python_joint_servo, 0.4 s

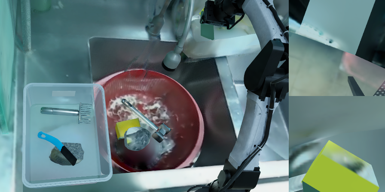R joints -26 135 125 -59 1 0, 492 -550 434, 34 -16 -93, -43 -90 0, 32. L joints 41 91 110 -90 18 37, 270 478 621, 44 -2 -90, 1 -100 3, 92. Camera 75 193 1175, 28 -45 -85, -46 -84 29
right.servo_j([-0.453, 2.353, 2.187, -1.030, 0.011, -0.005])
right.gripper.move(0.032)
left.servo_j([0.711, 1.586, 1.912, -1.565, 0.310, 0.646])
left.gripper.move(0.092)

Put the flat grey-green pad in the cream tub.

right.servo_j([-0.464, 2.358, 2.124, -0.992, 0.017, 0.003])
right.gripper.move(0.029)
